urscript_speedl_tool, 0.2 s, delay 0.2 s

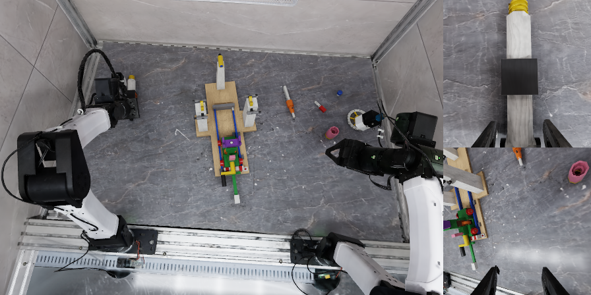R 320 631 212, -34 86 39, 90 41 -12, 48. L -319 797 441, -4 84 55, 100 -1 9, 48. Camera 829, 1 94 34, 100 -1 0

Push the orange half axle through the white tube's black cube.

speedl(in_tool([0.000, 0.000, 0.000, 0.00, 0.00, 0.00]), a=5) # right
rq_move(125) # right
speedl(in_tool([0.002, 0.002, 0.017, 0.00, 0.02, 0.02]), a=5) # left
rq_move(125) # left
